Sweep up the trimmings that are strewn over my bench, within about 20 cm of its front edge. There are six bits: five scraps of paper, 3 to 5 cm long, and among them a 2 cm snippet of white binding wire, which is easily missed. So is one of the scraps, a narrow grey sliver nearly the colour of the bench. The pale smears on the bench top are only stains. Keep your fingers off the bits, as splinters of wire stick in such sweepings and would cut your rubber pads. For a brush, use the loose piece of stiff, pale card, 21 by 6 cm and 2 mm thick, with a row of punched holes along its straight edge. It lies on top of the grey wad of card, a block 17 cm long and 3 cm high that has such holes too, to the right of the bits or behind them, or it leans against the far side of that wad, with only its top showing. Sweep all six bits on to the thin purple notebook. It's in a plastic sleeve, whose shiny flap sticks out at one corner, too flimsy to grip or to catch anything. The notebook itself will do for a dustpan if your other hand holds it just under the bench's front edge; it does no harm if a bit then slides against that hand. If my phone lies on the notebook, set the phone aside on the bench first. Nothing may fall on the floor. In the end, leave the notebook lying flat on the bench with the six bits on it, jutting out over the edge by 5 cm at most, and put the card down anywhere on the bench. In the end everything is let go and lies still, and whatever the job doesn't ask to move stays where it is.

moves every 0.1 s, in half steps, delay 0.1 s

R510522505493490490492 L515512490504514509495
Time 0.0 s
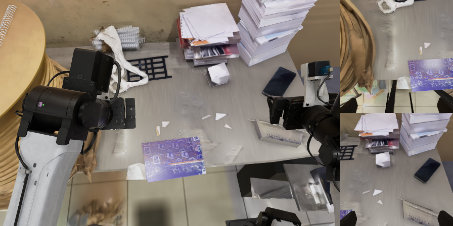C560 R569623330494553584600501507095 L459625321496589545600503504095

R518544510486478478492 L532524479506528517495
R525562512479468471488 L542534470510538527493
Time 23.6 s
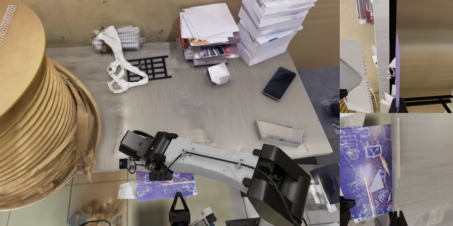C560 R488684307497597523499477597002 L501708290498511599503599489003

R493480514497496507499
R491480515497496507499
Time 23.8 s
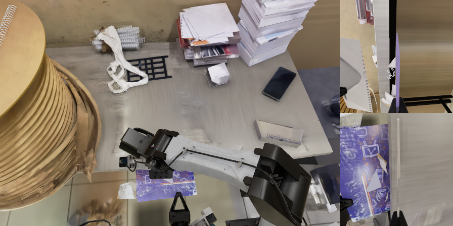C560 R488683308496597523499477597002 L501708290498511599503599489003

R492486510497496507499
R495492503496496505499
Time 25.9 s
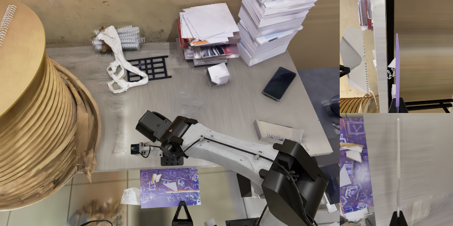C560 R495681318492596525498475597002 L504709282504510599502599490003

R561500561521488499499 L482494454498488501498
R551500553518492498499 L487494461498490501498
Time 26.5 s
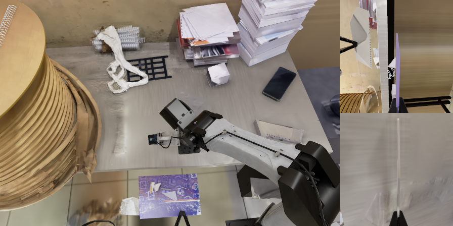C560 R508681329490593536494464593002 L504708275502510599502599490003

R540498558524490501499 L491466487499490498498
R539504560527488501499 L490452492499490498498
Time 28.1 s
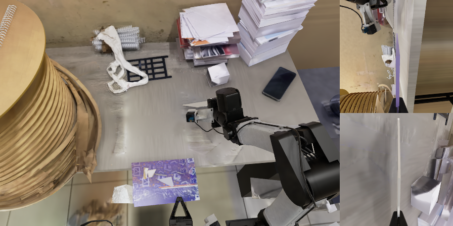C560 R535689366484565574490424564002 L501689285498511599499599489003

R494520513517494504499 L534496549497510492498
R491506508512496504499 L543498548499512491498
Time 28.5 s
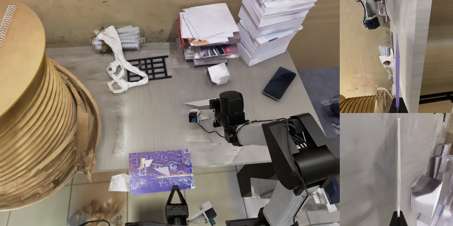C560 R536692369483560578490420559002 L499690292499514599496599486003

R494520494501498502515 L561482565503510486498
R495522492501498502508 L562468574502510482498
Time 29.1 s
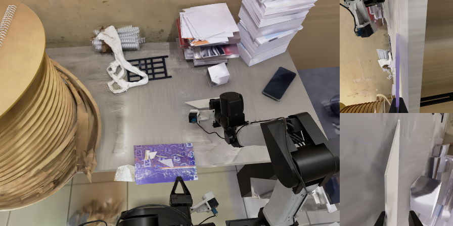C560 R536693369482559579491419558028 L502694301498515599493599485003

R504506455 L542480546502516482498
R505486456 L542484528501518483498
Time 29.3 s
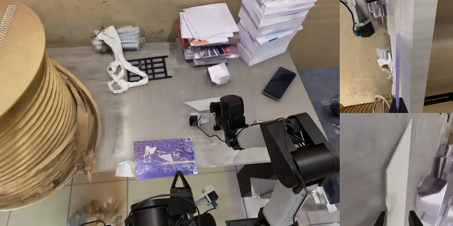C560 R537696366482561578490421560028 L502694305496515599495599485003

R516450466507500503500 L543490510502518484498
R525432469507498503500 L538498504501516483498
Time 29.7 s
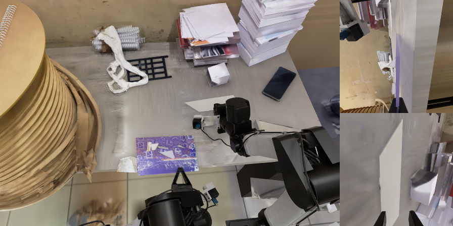C560 R540687362482557580491418556028 L503695307499513599495599487003

R530464461493498500500 L531502504498512487498
R527470461490498499500 L531502504497512488498
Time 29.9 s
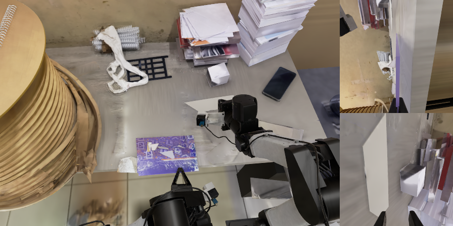C560 R541682362482555582492416554028 L503695307499513599496599487003

R515484471493496500500 L530508502496512491514
R502510477490496499500 L528516503496512491506
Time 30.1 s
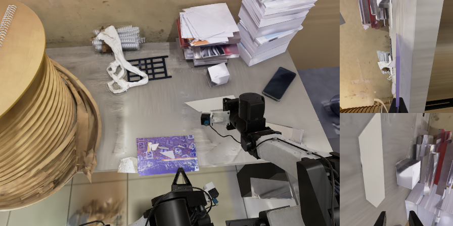C560 R545676359482555582492416554028 L503696307499512599497599488004

R496522483490496499500 L525516502498512489514
R498516489493498500500 L527504504499510484507
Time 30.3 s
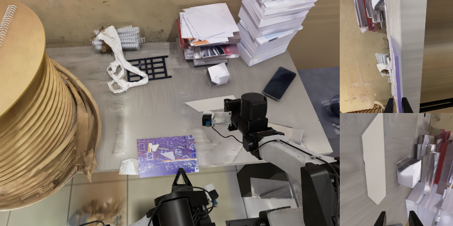C560 R545676358482557580491418556028 L504699307501514599492599486012

R496510493 L528490506502508477518
R497508495 L530486506502506475512
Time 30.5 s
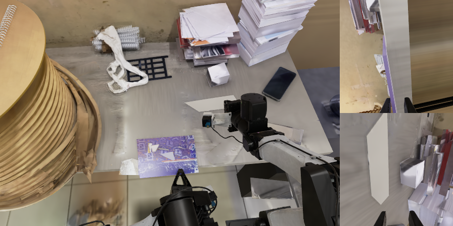C560 R545677357482558579491419557028 L503701307501515599489598485020

R496506498 L529486498502506475516
R496504498 L527486487501506476510
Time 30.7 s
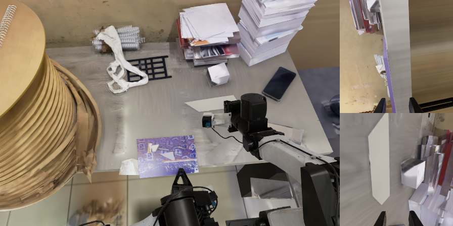C560 R545678357482558579491419558028 L504701307501515599490598485031

R498504497 L528484470501508476506
R499504498 L528482458502508477500
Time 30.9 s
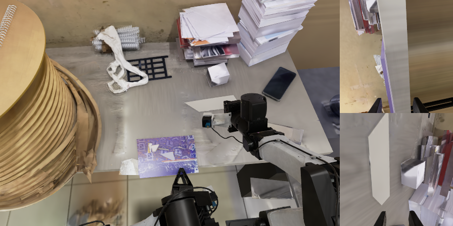C560 R545678357482558579491419558028 L504702306502515599490598485038

R499504498 L526476459502506475500
R499504498 L521474467501502473500
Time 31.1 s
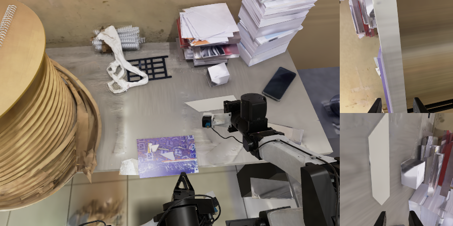C560 R545678357481558579491419558028 L506702302505515599489598485038

R501504497 L515476476502500475500
R502504499 L513480480501500476500
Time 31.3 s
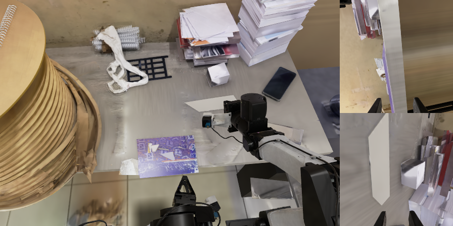C560 R545678357481558579491419558028 L506701300507515599490598486038

L513482480500500478500
L516480480499500477500
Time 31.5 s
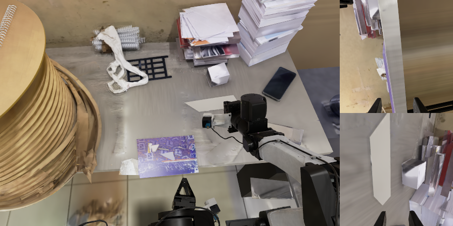C560 R545678357481559579490419558028 L506701298507515599489598486038

L520480482501500476500
L520482482501502476500
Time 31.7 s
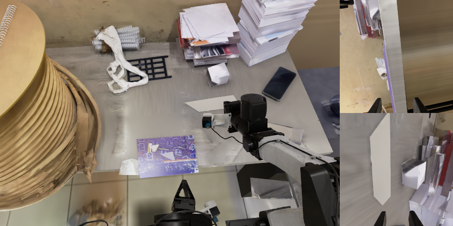C560 R545678357481559579490419558028 L506701297507515599489598486038

L517484486499500477500
L518482491499500477500
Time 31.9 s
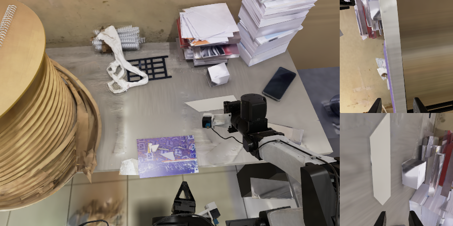C560 R545678357481559579490419558028 L506701296508515599489598486038

L521480496500500474500
L521482499500500474500
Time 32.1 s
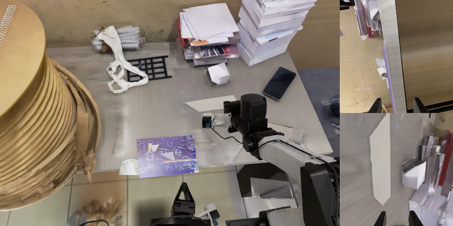C560 R545678357481559579490419558028 L505701295508515599488598486038

L521482499501500476500
L521482499499500477500
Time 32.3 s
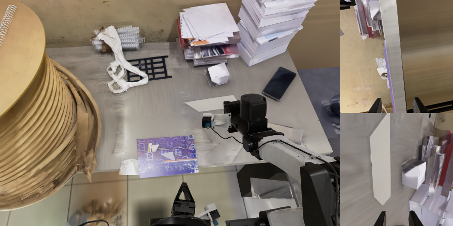C560 R545678357481559579490419558028 L506701295508515599490598486038

L519484500500500478500
L516486499500500481500
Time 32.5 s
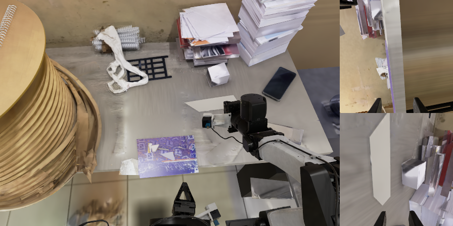C560 R545678357481559579491419558028 L506700295508514599493599486038

L513490498500500488500
L509494499500500493500
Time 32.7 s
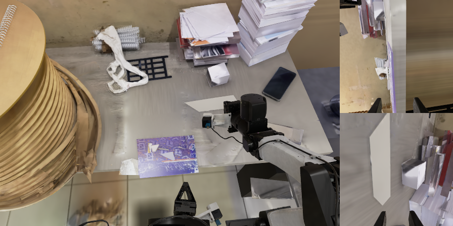C560 R545678357481559579491419558028 L507699295509514599497599486038

L504498499
hold
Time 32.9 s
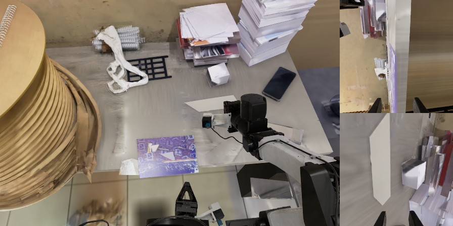C560 R545678357481559579491419558028 L508699295509514599501599486038

L497504499
L496504501
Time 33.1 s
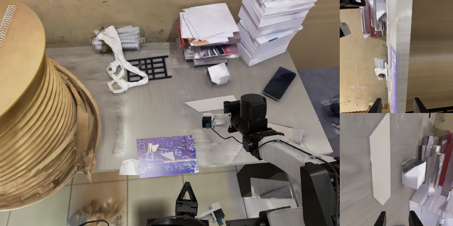C560 R545678357481559579491419558028 L509698295509514599501599486038

L496504501
L496504501
L497504499
L497504499
L496504501
L497504499
hold
L497502499
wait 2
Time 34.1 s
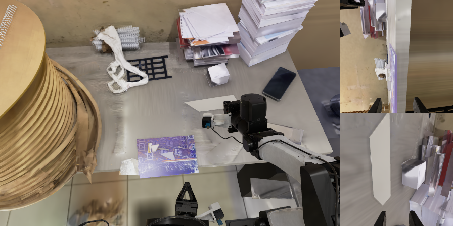C560 R545678357481559579491419558028 L508699295509514599500599486038

hold
hold
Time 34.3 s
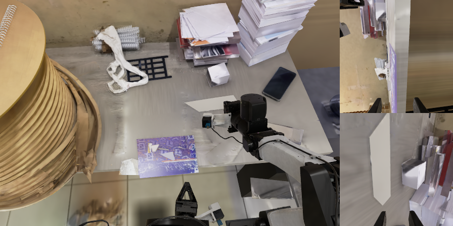C560 R545678357481559579491419558028 L508699294509514599500599486038

hold
hold
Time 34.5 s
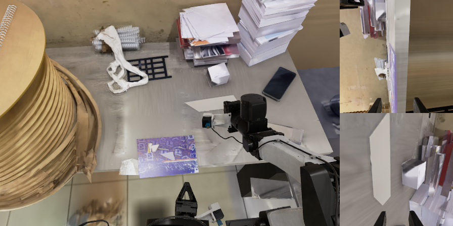C560 R545678357481559579491419558028 L508699294509514599500599486038

hold
hold
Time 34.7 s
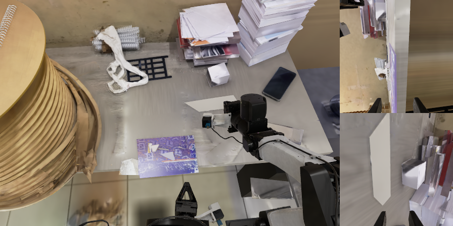C560 R545678357481559579491419558028 L508699294509514599500599486038

hold
hold
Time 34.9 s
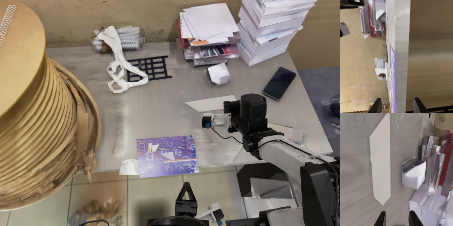C560 R545678357481559579491419558028 L508699294509514599500599486038

hold
hold
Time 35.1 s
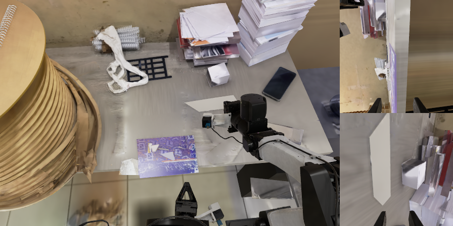C560 R545678357481559579491419558028 L508699294509514599500599486038

hold
hold
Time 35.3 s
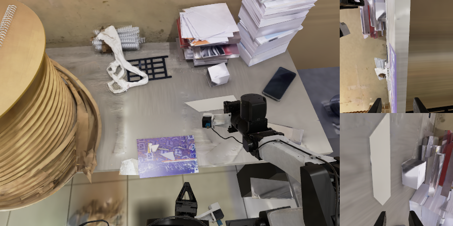C560 R545678357481559579491419558028 L508699294509514599500599486038

done
